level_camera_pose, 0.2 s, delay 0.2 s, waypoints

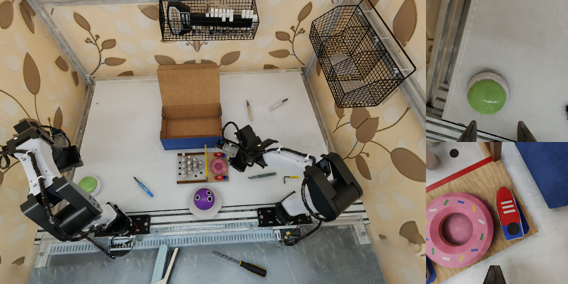R 67 855 374, -44 87 21, 41 -1 91, 0. L -507 744 310, -7 99 16, 92 0 39, 38. Camera 889, -1 88 48, 100 1 0
R517714344456587521541499591000 L373686327493599516592500539038

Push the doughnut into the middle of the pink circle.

R515716345453586520539499592000 L373686327494599515592500540038
